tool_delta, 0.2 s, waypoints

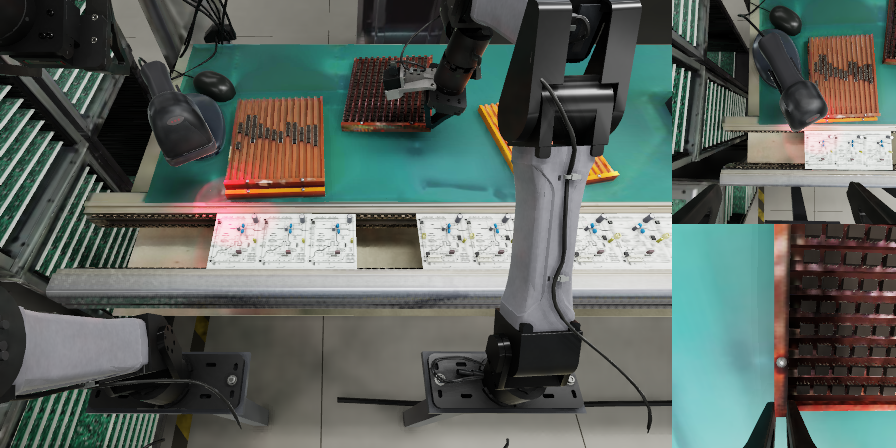R 186 517 551, -12 99 4, 13 -2 99, 10. L -275 248 350, -1 87 49, 100 0 1, 92. Camera 569, 0 85 52, 100 0 0

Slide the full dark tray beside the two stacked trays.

R500502501499500501490 L500500500
